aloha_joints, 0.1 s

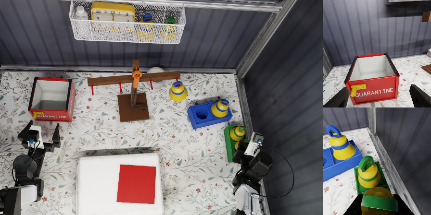R joints -37 78 32 15 -16 -10, 336 -495 127, 82 -28 -50, -32 -95 0, 45. L joints 2 97 22 75 10 6, 415 289 159, 99 -14 0, -14 -99 -7, 92. Camera 2 -2 1205, 42 -13 -90, -6 -99 12
[0.031, 1.695, 0.382, 1.305, 0.179, 0.098, 1.00, -0.654, 1.363, 0.566, 0.258, -0.276, -0.166, 0.49]

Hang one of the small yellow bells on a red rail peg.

[0.031, 1.695, 0.382, 1.305, 0.179, 0.098, 1.00, -0.615, 1.230, 0.689, 0.018, -0.253, -0.151, 0.00]
